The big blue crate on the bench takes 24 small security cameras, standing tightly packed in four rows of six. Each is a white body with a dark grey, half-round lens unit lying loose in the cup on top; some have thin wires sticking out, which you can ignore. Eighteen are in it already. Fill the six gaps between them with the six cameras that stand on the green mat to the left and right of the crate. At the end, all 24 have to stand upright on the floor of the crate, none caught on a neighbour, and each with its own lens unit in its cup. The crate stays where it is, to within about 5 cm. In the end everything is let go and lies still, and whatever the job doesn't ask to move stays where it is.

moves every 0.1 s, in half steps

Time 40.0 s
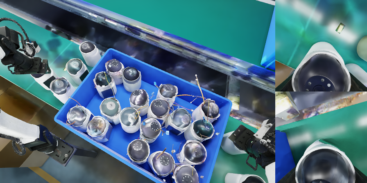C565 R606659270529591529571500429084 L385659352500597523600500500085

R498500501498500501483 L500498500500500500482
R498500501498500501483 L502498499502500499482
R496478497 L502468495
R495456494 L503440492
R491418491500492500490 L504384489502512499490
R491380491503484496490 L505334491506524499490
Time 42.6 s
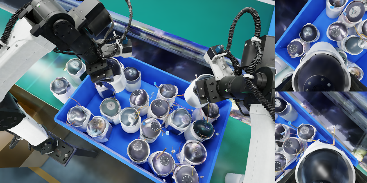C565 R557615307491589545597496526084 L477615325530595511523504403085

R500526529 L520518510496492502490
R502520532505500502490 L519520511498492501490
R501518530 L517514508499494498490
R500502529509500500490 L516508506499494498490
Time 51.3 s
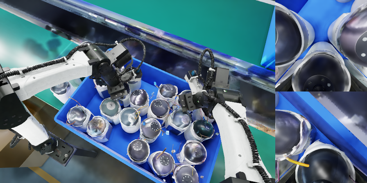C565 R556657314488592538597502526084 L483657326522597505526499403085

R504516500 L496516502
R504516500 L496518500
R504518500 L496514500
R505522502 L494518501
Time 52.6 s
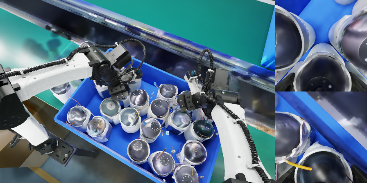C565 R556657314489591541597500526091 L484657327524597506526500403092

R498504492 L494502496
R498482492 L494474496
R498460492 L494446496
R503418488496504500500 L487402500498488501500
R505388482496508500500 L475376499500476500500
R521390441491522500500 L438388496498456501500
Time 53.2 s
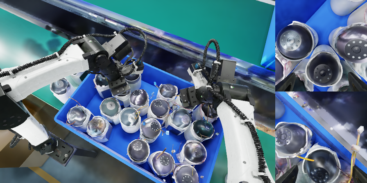C565 R556644316490589544597499524091 L485644328526596509531500405092

R537406401485536501500 L404408494499438503500
R557450363477550502500 L383438496499428503500
R575484349474560501500 L376462504500420504500
R582522342470566501500 L375492508498418505500
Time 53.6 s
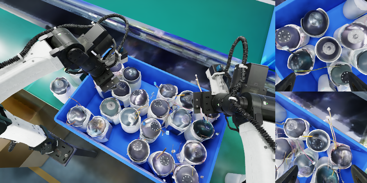C565 R563630299498589545600501503091 L472633327525595518559499419092

R579536345468566502500 L382506507499416507500
R575534356470568503500 L388506511503416505500
R575528358475568503500 L391502512506416504500
R573526359476568505500 L391498514506416504500
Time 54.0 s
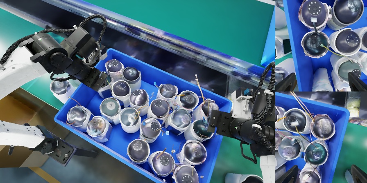C565 R574631279509593537596502471091 L457634327516595525585499448092

R569526357476568505500 L391498512507416506500
R567526356475566508500 L391500512507416506500
R565526352474566510500 L386502507506416508500
R563526348474564510500 L384502507506416508500
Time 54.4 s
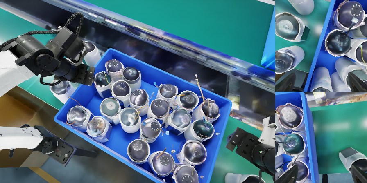C565 R586631260518594529580504440091 L444633329506594532599499485092

R560528347475562512500 L381502506507416510500
R550532354476552514500 L377504503505416511500
R543536367477544513500 L372504501505418511500
R529544389480534514500 L369510498504420514500
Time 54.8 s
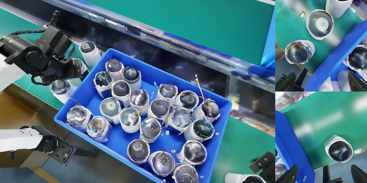C565 R597632240522596520558504419091 L430634332492593535597499525092

R520552406482524513500 L368516496504422514500
R510554433484512512500 L388528493502438514500
R507554455486504509500 L410536492502454513500
R511548477490500502500 L443536496502472510500
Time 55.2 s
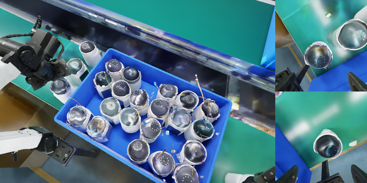C565 R599638231518597514550503413091 L415639331479593529585503552092

R515546490493498499500 L467530509508484507500
R520542495496498495500 L483526519513490505500
R521542497496498495500 L484526523512494503500
R517532494496498495500 L484516518511494504500
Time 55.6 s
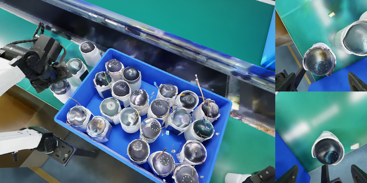C565 R600643232520597514550503413091 L415644332478593529584502555092

R514522491495498498500 L483504515511494504500
R508516489493498499500 L483498510509496505500
R506516488494498501500 L480498505505496506500
R503516488492498502500 L479498501503496507500
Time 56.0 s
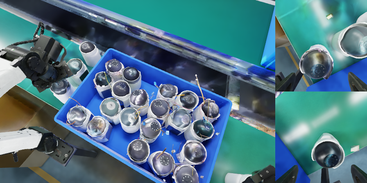C565 R601643232521596515550503413091 L415645333479592532583500555092

R502516486492498502500 L479498499503496507500
R502516486492500502500 L482498500503496507500
R501512488494500501500 L487498500503498505500
R503508492 L492498502
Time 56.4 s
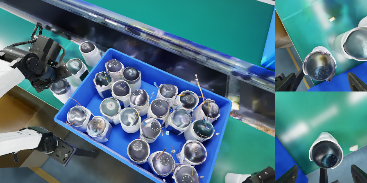C565 R601644231521597513551501414091 L413645333476591533582501557092

R503506496 L496500500
R502504499
R500504500
R500504500
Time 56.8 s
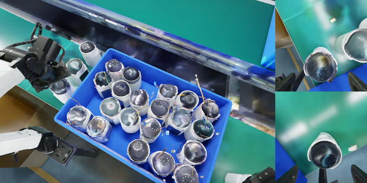C565 R602645230522597512551500414091 L412645333475591533582502557092

R498504501
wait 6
R501506502 L500506500
R503510501 L501512502
R505514502 L501518502
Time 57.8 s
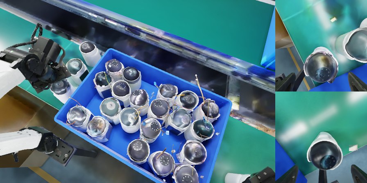C565 R602646230521597512551500414091 L412646333475591533582502557092

R506514504 L500518504
R508514503503500496500 L501518506
R508512503 L502514508
R505510502 L502514508
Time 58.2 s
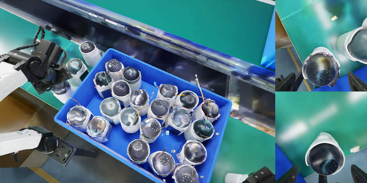C565 R602649230520597512551500414091 L412648333475591533582502556092

R507508501 L501516506
R505510502 L500518504
R504512500 L500518504
R505512502 L501518506
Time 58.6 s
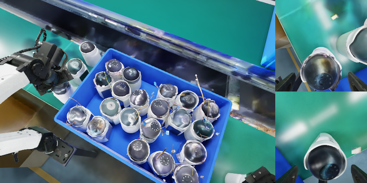C565 R602652230521597512551500414091 L412651333475591533583502556092

R505512502 L501518506
R505512502 L501518506
R505506502 L501514506
R504506500 L500514504
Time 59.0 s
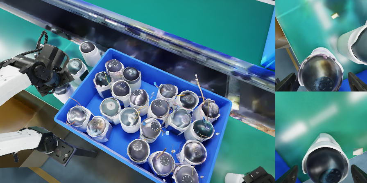C565 R602654231521597512551500414091 L412654333475591533583502556092

R502508499 L499516503
R499514498 L500518500
R499514498 L499518498
R502510499 L500516500
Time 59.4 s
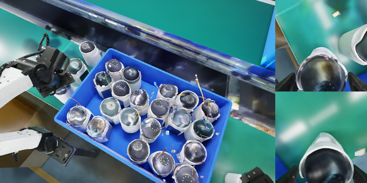C565 R601658230520597512550500414091 L412657332475591532583503556092

R502508499502500499500 L500518500
R502508499 L501516502
R502504499 L502512504
R502504499 L502504504
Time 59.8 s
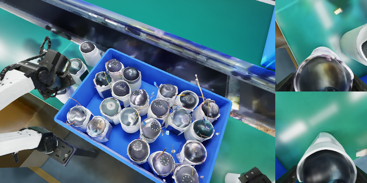C565 R601659230520597512550500414091 L412659332475591532583503556092

L502500504
L502498504
hold
hold
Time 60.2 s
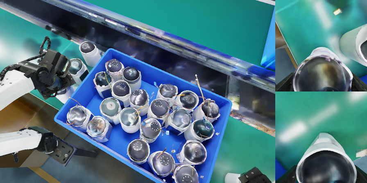C565 R601659230521597512550500414091 L412659332475591533583502556092

hold
hold
hold
hold
R498498501502500499475 L500500500497500499474
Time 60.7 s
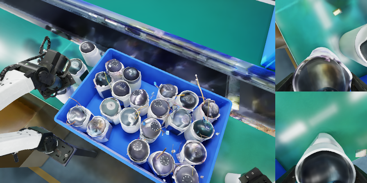C565 R602659230521597512550500414087 L412659332475591533583502556088

R498498501502500499475 L500500500497500499474
R498498501502500499483 L500500500497500499482
R498498501502500499483 L500500500497500499482
R500498500502500499483 L500500500497500499482
R497470499 L501480497
R494442496 L500458496
R489388496501486497490 L501418493501502497490
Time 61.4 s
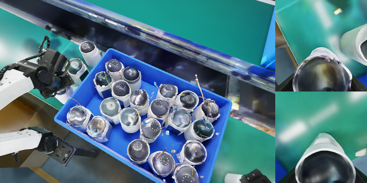C565 R601658229519598511551500414084 L412657331476592531582503557085

R490338498502472495490 L502382495505506497490
R485302510506454490490 L501354497511512495490
R466300516506440493490 L498342492511516495490
R425326524505430496490 L497342488509520496490
